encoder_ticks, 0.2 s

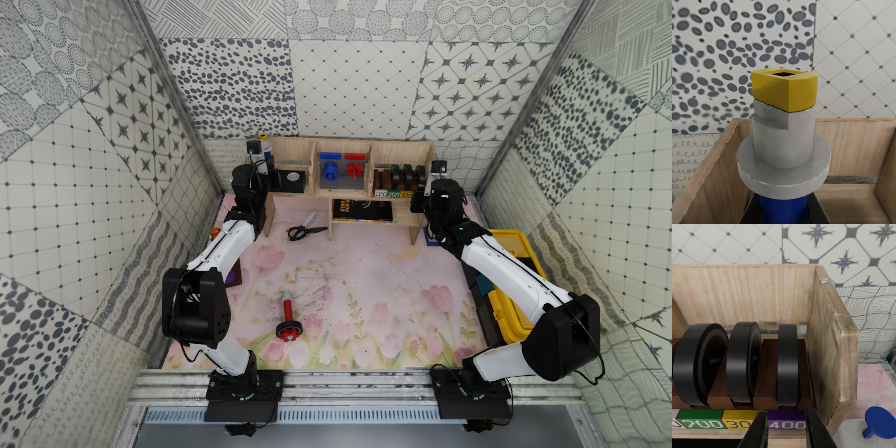R joints 21 83 69 -4 24 7, 458 -196 323, 95 -5 -29, -5 -100 0, 25. L joints -5 93 73 21 -3 1, 539 270 359, 100 -4 0, -4 -100 -1, 24. Camera -122 72 881, 62 -1 -78, 0 -100 1
2286,2988,2837,1999,2316,2131,25,1990,3109,2880,2288,2018,2061,24

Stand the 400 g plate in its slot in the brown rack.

2286,2988,2837,1999,2316,2131,24,1988,3116,2861,2307,2013,2061,0
